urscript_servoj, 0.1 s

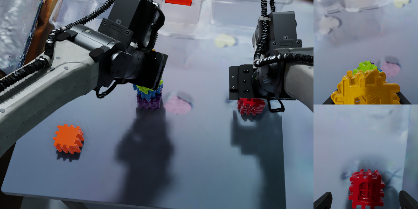R joints 3 95 58 -28 2 3, 379 -217 76, 42 -1 -91, -2 -100 0, 85. L joints -30 98 75 -34 -5 -7, 384 20 148, 51 -20 -84, -37 -93 0, 61. Camera -31 -20 733, 49 2 -87, 0 -100 -2
servoj([0.0478, 1.6645, 1.0204, -0.4932, 0.0316, 0.0610]) # right
rq_move(25) # right
servoj([-0.5317, 1.7113, 1.3100, -0.5949, -0.0852, -0.1295]) # left
rq_move(90) # left

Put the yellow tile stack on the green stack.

rq_move(23) # right
servoj([-0.5347, 1.7453, 1.2785, -0.5323, -0.0843, -0.1316]) # left
rq_move(200) # left
